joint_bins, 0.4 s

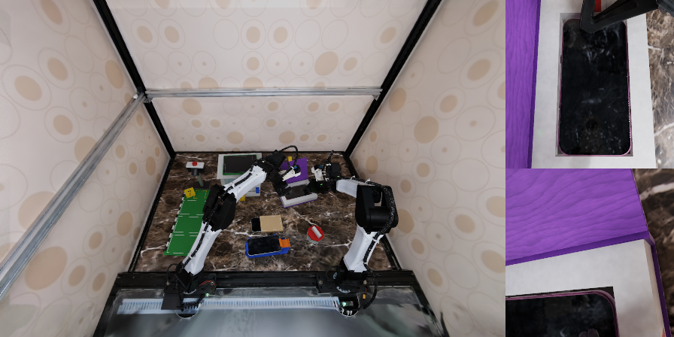R joints -2 112 67 -16 -27 5, 444 -245 43, 45 44 -78, 12 -89 -44, 0. L joints -40 136 123 -48 19 29, 405 -110 116, 15 -56 -82, -96 -26 0, 94. Camera -130 60 887, 64 -1 -76, -1 -100 0

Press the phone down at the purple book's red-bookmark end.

128 132 125 133 128 128 0 128 128 128 129 128 128 255
